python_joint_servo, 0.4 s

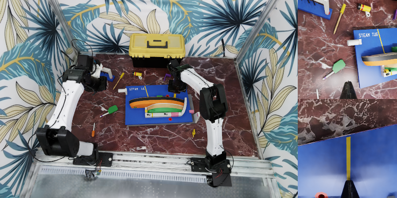R joints 25 124 100 -58 5 30, 413 -127 48, 14 -1 -99, -11 -99 0, 0. L joints -2 76 78 -64 13 -7, 312 258 224, 42 -23 -88, -2 -97 24, 0. Camera -179 10 979, 50 2 -87, 5 -100 1
right.servo_j([0.429, 2.164, 1.753, -1.017, 0.086, 0.531])
right.gripper.move(0.000)
left.servo_j([-0.033, 1.333, 1.359, -1.124, 0.222, -0.124])
left.gripper.move(0.000)

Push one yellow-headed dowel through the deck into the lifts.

right.servo_j([0.430, 2.163, 1.765, -1.051, 0.074, 0.541])
